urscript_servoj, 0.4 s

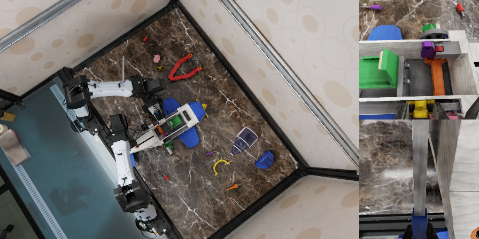R joints 73 115 92 -65 -2 75, 113 62 91, -4 2 -100, -7 -100 -2, 13. L joints -22 103 67 -37 45 68, 300 58 112, -8 -73 -68, -99 11 -1, 25. Camera 262 -157 1346, 9 12 -99, 81 -59 0
servoj([1.2748, 2.0044, 1.6022, -1.1359, -0.0274, 1.3171]) # right
rq_move(220) # right
servoj([-0.3763, 1.8037, 1.1709, -0.6515, 0.7872, 1.1805]) # left
rq_move(185) # left

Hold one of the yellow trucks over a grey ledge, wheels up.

rq_move(231) # right
servoj([-0.3649, 1.8050, 1.1894, -0.6816, 0.7908, 1.1917]) # left
rq_move(187) # left
